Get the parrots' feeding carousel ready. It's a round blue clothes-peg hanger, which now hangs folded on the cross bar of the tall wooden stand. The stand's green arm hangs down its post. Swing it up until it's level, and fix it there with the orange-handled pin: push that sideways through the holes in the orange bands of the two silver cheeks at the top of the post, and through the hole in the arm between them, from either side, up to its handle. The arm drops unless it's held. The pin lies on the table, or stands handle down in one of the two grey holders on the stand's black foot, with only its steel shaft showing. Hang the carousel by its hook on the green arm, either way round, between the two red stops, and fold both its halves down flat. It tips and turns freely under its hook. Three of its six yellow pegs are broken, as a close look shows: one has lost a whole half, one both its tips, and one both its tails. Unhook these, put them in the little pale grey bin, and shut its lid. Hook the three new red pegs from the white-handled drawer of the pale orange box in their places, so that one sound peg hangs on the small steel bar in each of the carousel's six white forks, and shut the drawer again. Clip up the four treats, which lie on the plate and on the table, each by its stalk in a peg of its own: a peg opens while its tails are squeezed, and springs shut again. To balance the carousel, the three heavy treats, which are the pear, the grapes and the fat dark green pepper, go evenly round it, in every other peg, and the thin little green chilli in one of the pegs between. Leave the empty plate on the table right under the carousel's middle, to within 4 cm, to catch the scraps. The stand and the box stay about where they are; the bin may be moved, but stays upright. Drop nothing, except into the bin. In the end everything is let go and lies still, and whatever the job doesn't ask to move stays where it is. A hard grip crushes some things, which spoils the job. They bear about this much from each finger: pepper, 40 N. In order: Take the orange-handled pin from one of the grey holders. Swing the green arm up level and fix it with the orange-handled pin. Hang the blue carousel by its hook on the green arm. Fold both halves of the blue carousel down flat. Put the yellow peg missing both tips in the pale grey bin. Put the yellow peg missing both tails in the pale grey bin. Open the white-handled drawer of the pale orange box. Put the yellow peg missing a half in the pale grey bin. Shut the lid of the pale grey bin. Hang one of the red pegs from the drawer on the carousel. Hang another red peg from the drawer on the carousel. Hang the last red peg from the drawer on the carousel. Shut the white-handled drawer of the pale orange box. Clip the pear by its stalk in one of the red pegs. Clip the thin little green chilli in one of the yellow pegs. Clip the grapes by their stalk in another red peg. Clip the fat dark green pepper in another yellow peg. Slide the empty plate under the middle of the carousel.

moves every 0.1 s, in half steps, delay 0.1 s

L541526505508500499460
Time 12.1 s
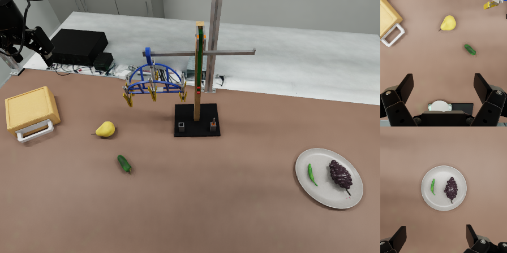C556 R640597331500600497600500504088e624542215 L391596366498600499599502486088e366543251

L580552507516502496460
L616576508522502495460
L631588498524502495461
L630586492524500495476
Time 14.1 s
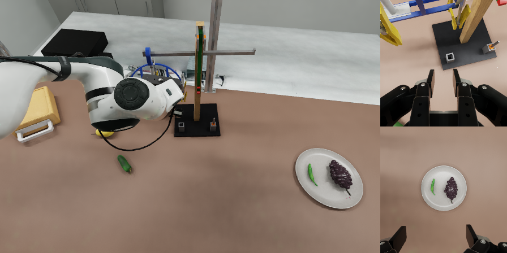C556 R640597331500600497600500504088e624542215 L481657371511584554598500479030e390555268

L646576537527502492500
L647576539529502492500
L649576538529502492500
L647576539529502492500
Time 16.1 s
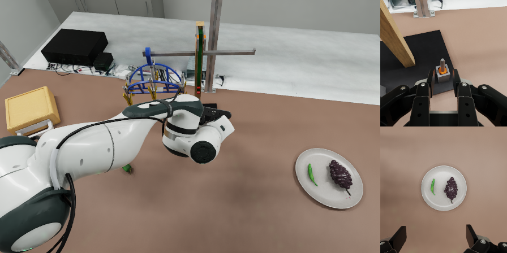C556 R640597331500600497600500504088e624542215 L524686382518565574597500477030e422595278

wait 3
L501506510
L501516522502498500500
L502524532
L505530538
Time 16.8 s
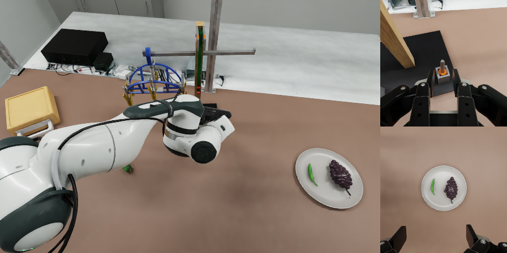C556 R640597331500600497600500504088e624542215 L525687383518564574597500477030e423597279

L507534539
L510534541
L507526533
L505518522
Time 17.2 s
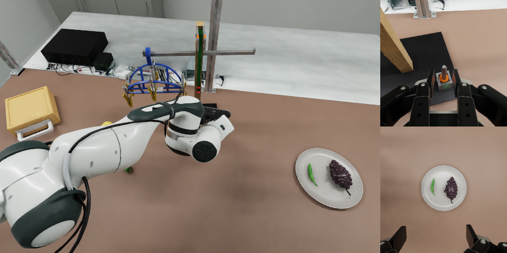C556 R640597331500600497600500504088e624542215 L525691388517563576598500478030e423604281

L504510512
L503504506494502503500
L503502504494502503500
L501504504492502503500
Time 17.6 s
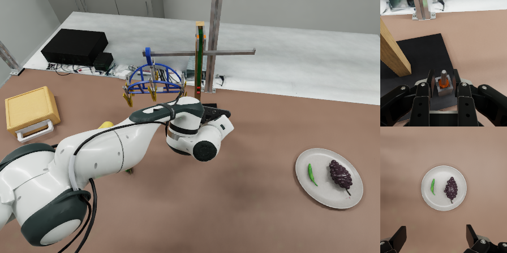C556 R640597331500600497600500504088e624542215 L526693390517562577597500478030e424608282

L500506502492502501500
L498508500492500501500
L498510500492500501500
L498508498492500501500
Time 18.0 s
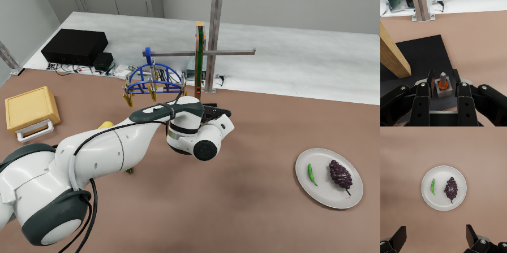C556 R640597331500600497600500504088e624542215 L526692390518562577597500478030e424608282

L498508498492500501500
L498506500494502503500
L498504502
hold
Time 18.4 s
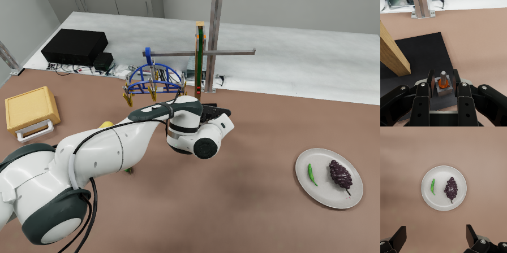C556 R640597331500600497600500504088e624542215 L526693390517564575597500478030e423609282

hold
hold
hold
hold
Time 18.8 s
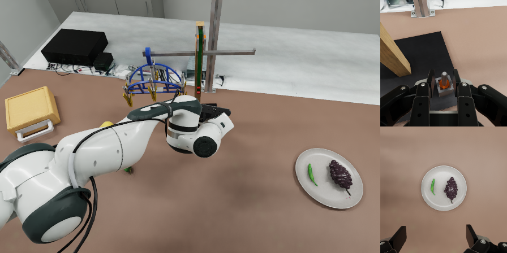C556 R640597331500600497600500504088e624542215 L526693390517565574597500477030e423609283

hold
L500498498500500500469
L500498498500500500469
L500498498500500500472
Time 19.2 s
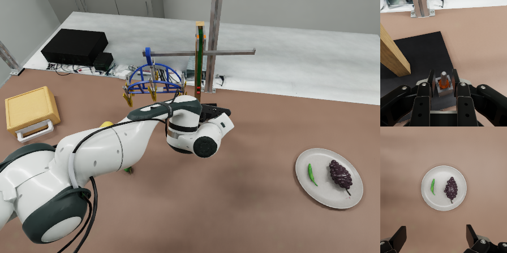C556 R640597331500600497600500504088e624542215 L526693390517565574597500477020e423609283

L500498498500500500488
L500498498500500500491
L500498498500500500491
L500498498500500500491
L498496500
L498496500
L498494500
L498494500
L498494500
L498492500
L498490500
L498486500
L498480500
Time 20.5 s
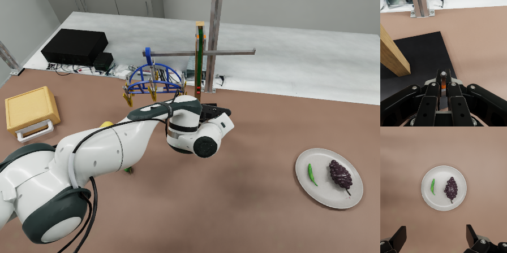C556 R640597331500600497600500504088e624542215 L526693390517565574597500477008e423609283

L498478498
L498476498
L497474496
L497470496
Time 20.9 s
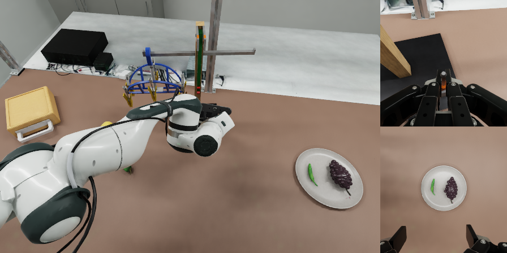C556 R640597331500600497600500504088e624542215 L526692391517565574597500477008e423608283

L497468496
L497466496
L497466496
L497468496
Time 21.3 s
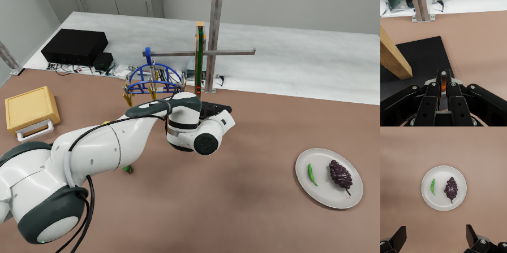C556 R640597331500600497600500504088e624542215 L526689391517564575597500477008e423607282

L497468496
L495470497
L495470495
L495470495
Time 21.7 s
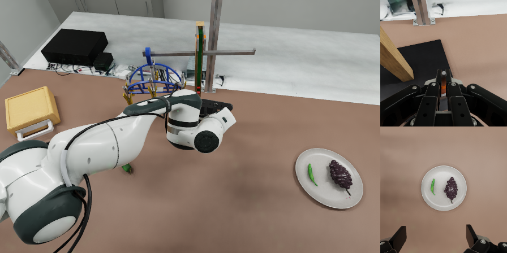C556 R640597331500600497600500504088e624542215 L526685391517564575597500477008e423605282

L495472495
L495476493
L493478493
L493480491
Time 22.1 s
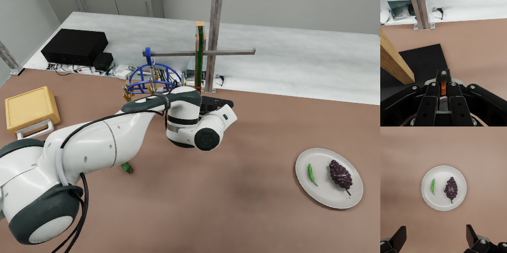C556 R640597331500600497600500504088e624542215 L527681391518563575597500477008e422603282

L491490491
L489496491
L489502491
L489504491
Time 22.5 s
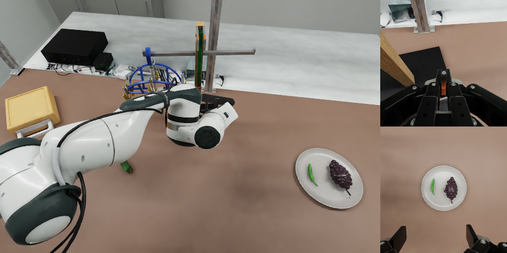C556 R640597331500600497600500504088e624542215 L527679391518563575597500477008e422601282

L489504491
L489504491
L489502493
L491500495
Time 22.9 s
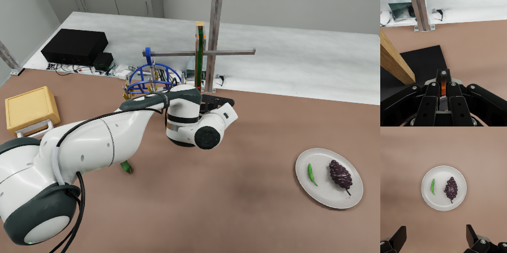C556 R640597331500600497600500504088e624542215 L527679390518564575597500477008e422601281

L494500499
hold
hold
hold
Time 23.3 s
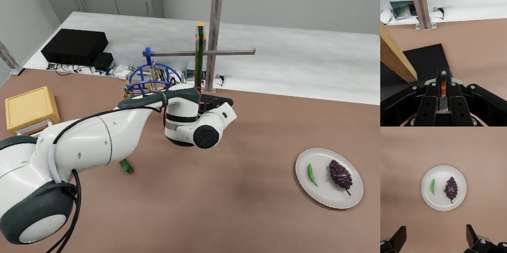C556 R640597331500600497600500504088e624542215 L525679390517565574597500477008e421599281

hold
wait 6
R464508501505486505460 L504484457500498498491
R425518500512472513460 L504468411
R391526501517460518460 L495454386490488489491
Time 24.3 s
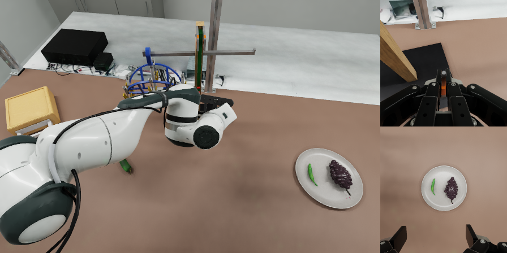C556 R638598331499600498600501507079e624542215 L526679388518565574597500477008e421597281

R374528493521456521469 L480442380481476482491
R373524483523454521485 L459442405475466479491
R374522479523454521492 L446450429468462476491
R378520476523454521500 L444462445464462475491
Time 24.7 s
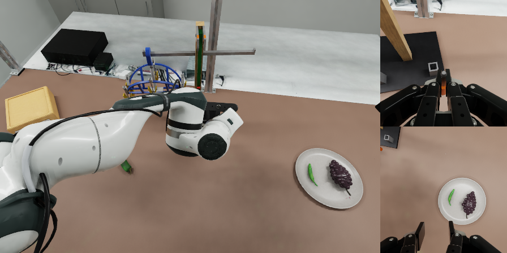C556 R621603333489599505595509529040e622541211 L528672373517570570599490486008e420586275

R378522478523454521500 L445472453464462473491
R378524482523454523500 L449476454464460471491
R377524484523454523500 L453476454464460471491
R377524484523454521500 L457474451464460471491
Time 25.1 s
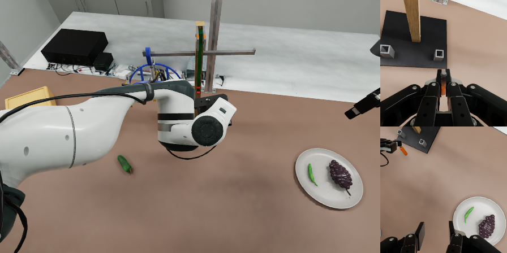C556 R602607332476597510584516552040e621540205 L522667367515579560597477506008e414577274

R379522486523454521500 L459470449464460471491
R377520486523454521500 L459468449464460473491
R379520486523454523500 L459468449464458473491
R379520488523454523500 L459468451464458473491
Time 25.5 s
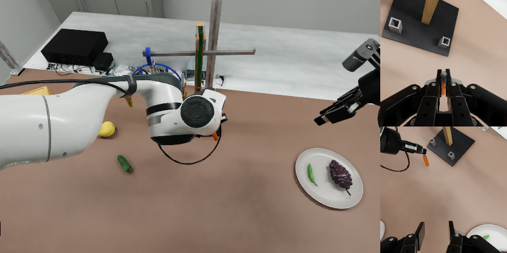C556 R583612331463592512567518572040e619540204 L518663361518586547590466528008e409570273

R380520490523454523500 L459468451466458472491
R380522494523454523500 L457468451466458472491
R377524501523454523500 L457466451466458472491
R377528505523456521500 L459464453466460470491
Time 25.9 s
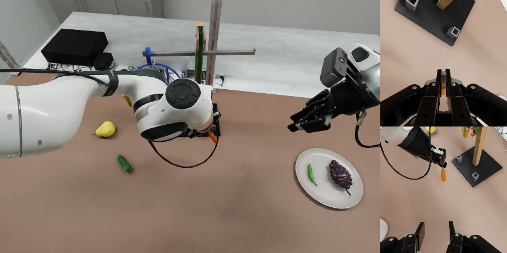C556 R565615329450586510545516588040e618540205 L514659354522591535577462551008e403565272

R376530507521456521500 L462464455466460470491
R374530507521456523500 L462464457466458470491
R372526509521454523500 L464464456466458470491
R373524513521456523500 L464464458468458470491
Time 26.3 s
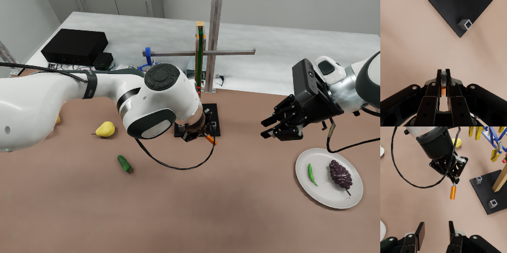C556 R548620327439579505522510597040e617541210 L510654348529593522562464570008e396559270

R371524516521456523500 L464462458468458470491
R381532518517468518500 L464462460468456470491
R392542519512478515500 L462462461468456470491
R426530520507490509500 L462460461468456472491
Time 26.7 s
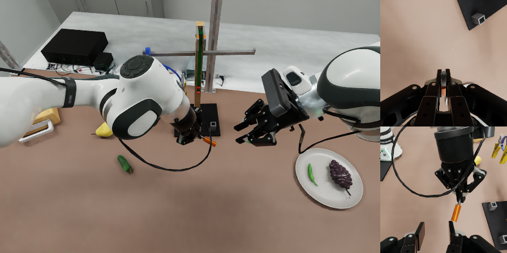C556 R531626327432573498500503600040e614544218 L507650341539591512543471585008e390554267

R454514518505496507500 L461460463468456472491
R476496517505498505500 L461460465470456472491
R486486514505500505500 L459460467470458474491
R487484512505500505500 L461462467472458474491
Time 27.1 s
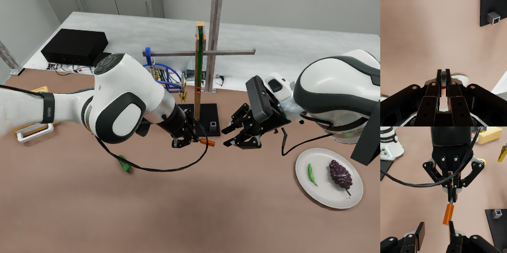C556 R525630328431573496497502600040e612546223 L504645334550586503522484596008e384549261

R489486510503500506500 L463460469472460474491
R491490507 L495466478479466479491
R493496505 L524472487484472484491
R497500505 L528480498491480491491
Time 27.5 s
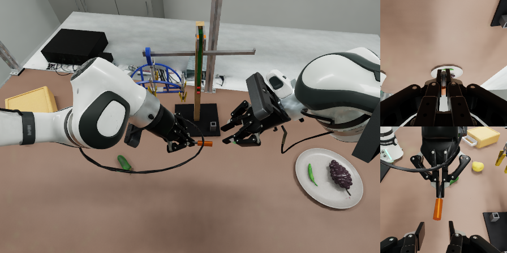C556 R524628329430571497497501600040e612546224 L501640328560580500505497600008e381546255

R496502503 L521486507493484493491
R498502502 L512490515495488495491
L509490519497488494491
L509490519497488494491
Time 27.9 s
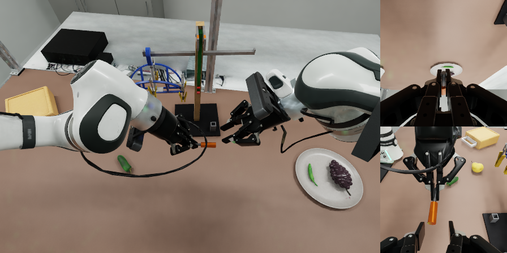C556 R523628329429571497497500600040e612546224 L504639326561579500502499600008e381546254

L509490519497488494491
L508494515497492496491
L507496509498494498491
L507498507
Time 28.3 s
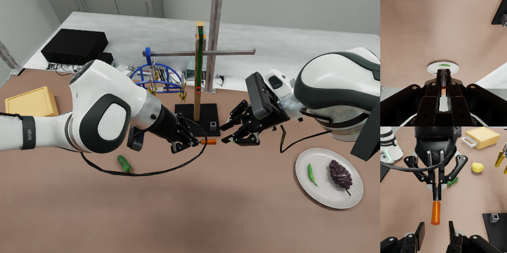C556 R523628329429571497497500600040e612546224 L504638328562578502497499600008e381546254

L505498505
L505500503
hold
hold
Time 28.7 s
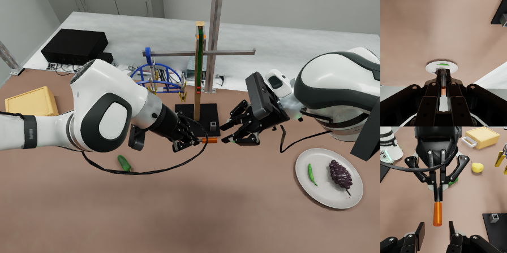C556 R523628329429571497497500600040e612546224 L505638329563578502496500600008e381546255

hold
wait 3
R488508498502500498500
R475516497501502494500
R465528497501502494500
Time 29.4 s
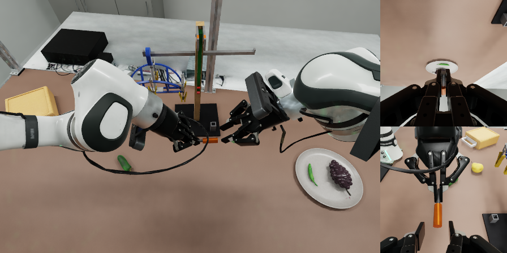C556 R523628329429571498497500600040e611546224 L505638329563578502496500600008e381546255

R461536497499502492500
R463544497497502492500
R466546499497502494500
R476534501497502494500
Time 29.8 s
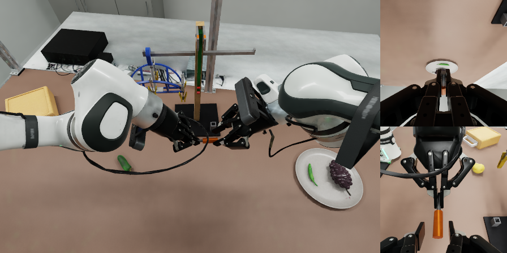C556 R517633328430571498497499600040e610547226 L505638329563578502496500600008e381546255

R486520504
R492510503
R497504505
R498504502
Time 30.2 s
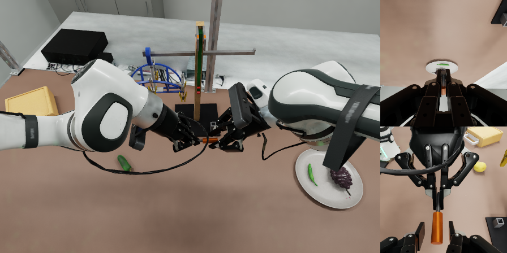C556 R515636329430572498496499600040e609548228 L505638329563578502496500600008e381546255

R496504501
R498506500
R498506500
R498506500
R498504500
R500504500
hold
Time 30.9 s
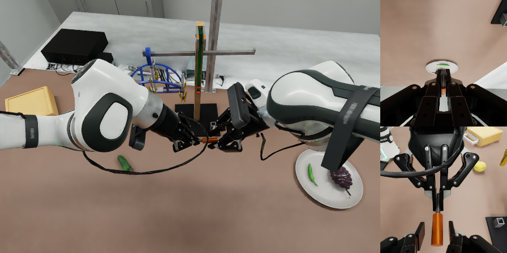C556 R514636328431572498497500600040e608548228 L505638329562578502496500600008e381546255

R504502501
R505502503
R504502501
hold
